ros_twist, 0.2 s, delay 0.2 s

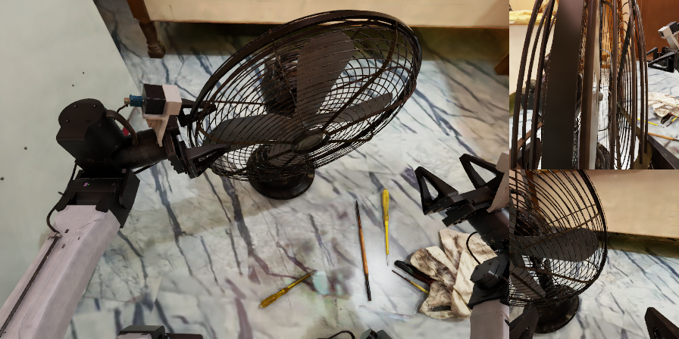R 305 -326 343, 95 32 -5, 32 -95 -2, 94. L 353 80 387, 38 -92 0, -92 -38 -11, 87. Camera 61 0 715, 53 3 -85, 3 -100 -2

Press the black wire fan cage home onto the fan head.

right_twist: {linear: {x: -0.001, y: -0.002, z: 0.000}, angular: {x: 0.00, y: 0.00, z: -0.01}}
right_gripper: {position: 0.094}
left_twist: {linear: {x: -0.001, y: 0.001, z: -0.003}, angular: {x: 0.02, y: -0.01, z: 0.00}}
left_gripper: {position: 0.075}
